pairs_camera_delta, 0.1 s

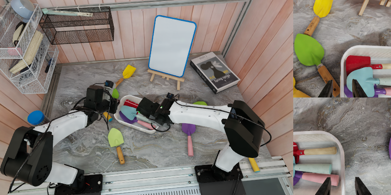R 73 95 828, 10 9 99, 93 36 -12, 32. L -156 19 875, 37 -19 91, 92 21 -33, 28. Camera 846, -2 -55 -84

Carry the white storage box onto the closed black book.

R: position x=-2 y=+10 z=+17 rotation rx=+0.2 ry=-0.4 rz=+0.3 grip=-1 | L: position x=+0 y=+15 z=+15 rotation rx=-0.3 ry=-0.1 rz=+0.0 grip=-1
